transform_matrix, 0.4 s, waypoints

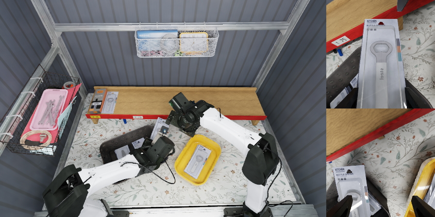R 361 -23 169, 34 18 -92, -38 -87 -31, 86. L 294 86 133, 76 -3 -65, -30 -90 -31, 68. Camera -107 54 902, 62 -1 -78, -2 -100 -1
right matrix: 0.859 -0.382 0.341 0.361 -0.459 -0.870 0.182 -0.023 0.227 -0.313 -0.922 0.169; gripper: 0.086
left matrix: 0.578 -0.299 0.759 0.294 -0.430 -0.902 -0.028 0.086 0.694 -0.311 -0.650 0.133; gripper: 0.068

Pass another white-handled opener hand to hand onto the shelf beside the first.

right matrix: 0.846 -0.453 0.282 0.371 -0.487 -0.871 0.063 -0.087 0.217 -0.191 -0.957 0.155
left matrix: 0.637 -0.189 0.748 0.406 -0.236 -0.971 -0.045 0.165 0.734 -0.147 -0.663 0.159; gripper: 0.054
